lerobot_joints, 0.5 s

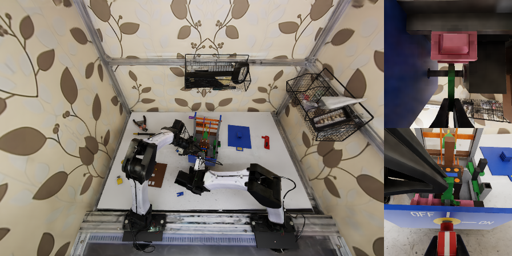R joints 72 116 76 -37 58 73, 261 30 95, 85 -15 -51, -16 -99 2, 16. L joints -21 112 77 -38 58 -109, 329 34 120, -15 -85 -50, 98 -18 0, 7. Camera -127 70 889, 63 1 -78, 1 -100 -1
{"right_j1.pos": 72.1, "right_j2.pos": 116.1, "right_j3.pos": 76.2, "right_j4.pos": -37.3, "right_j5.pos": 58.2, "right_j6.pos": 73.0, "right_grip.pos": 17, "left_j1.pos": -20.6, "left_j2.pos": 112.3, "left_j3.pos": 76.5, "left_j4.pos": -37.8, "left_j5.pos": 58.3, "left_j6.pos": -108.6, "left_grip.pos": 8}

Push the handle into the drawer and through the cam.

{"right_j1.pos": 71.4, "right_j2.pos": 116.0, "right_j3.pos": 76.2, "right_j4.pos": -38.0, "right_j5.pos": 59.7, "right_j6.pos": 72.6, "right_grip.pos": 0, "left_j1.pos": -20.9, "left_j2.pos": 112.4, "left_j3.pos": 76.5, "left_j4.pos": -37.8, "left_j5.pos": 58.5, "left_j6.pos": -108.9, "left_grip.pos": 0}
